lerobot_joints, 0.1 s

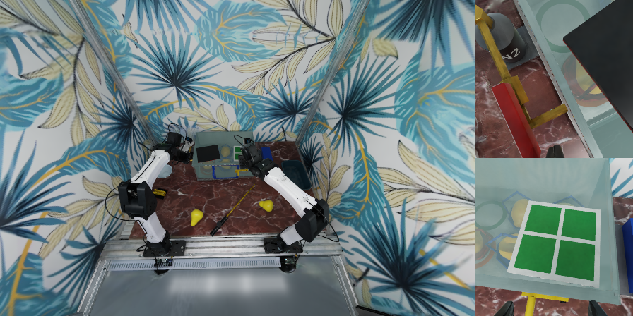R joints 34 87 82 -38 20 17, 391 -116 269, 76 11 -65, 14 -99 0, 56. L joints -6 105 95 -51 8 14, 454 226 181, 44 -20 -87, -40 -92 1, 0. Camera -105 -34 923, 60 -4 -80, -3 -100 3
{"right_j1.pos": 34.3, "right_j2.pos": 86.8, "right_j3.pos": 82.1, "right_j4.pos": -37.9, "right_j5.pos": 19.7, "right_j6.pos": 16.6, "right_grip.pos": 59, "left_j1.pos": -6.0, "left_j2.pos": 105.2, "left_j3.pos": 95.0, "left_j4.pos": -50.8, "left_j5.pos": 8.5, "left_j6.pos": 13.5, "left_grip.pos": 0}

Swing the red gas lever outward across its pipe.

{"right_j1.pos": 34.3, "right_j2.pos": 86.8, "right_j3.pos": 82.1, "right_j4.pos": -37.9, "right_j5.pos": 19.7, "right_j6.pos": 16.6, "right_grip.pos": 58, "left_j1.pos": -4.5, "left_j2.pos": 107.5, "left_j3.pos": 90.4, "left_j4.pos": -43.0, "left_j5.pos": 9.1, "left_j6.pos": 14.3, "left_grip.pos": 0}
